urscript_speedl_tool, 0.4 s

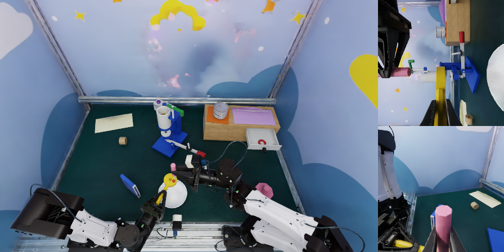R -34 612 298, -98 1 20, 20 1 98, 16. L -81 705 247, 43 -1 90, -1 100 1, 13. Camera 880, 2 77 63, 100 -2 0

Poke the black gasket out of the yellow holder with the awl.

speedl(in_tool([-0.015, -0.007, 0.006, 0.00, 0.01, 0.00]), a=5) # right
rq_move(255) # right
speedl(in_tool([0.000, 0.000, 0.000, 0.00, 0.00, 0.00]), a=5) # left
rq_move(255) # left
